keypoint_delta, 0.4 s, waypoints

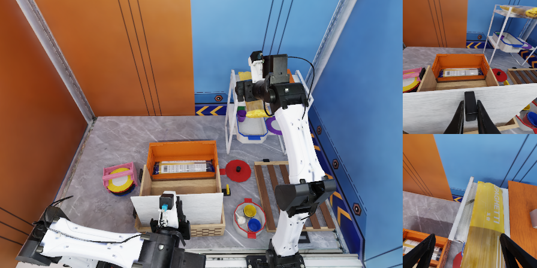R 168 472 626, -18 53 83, 97 -2 23, 89. L -77 622 261, 10 31 95, 99 -7 -8, 17. Camera 891, -1 76 65, 100 1 0

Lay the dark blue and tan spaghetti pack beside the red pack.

R453505466441518394390505503 L500500500494500501506499500
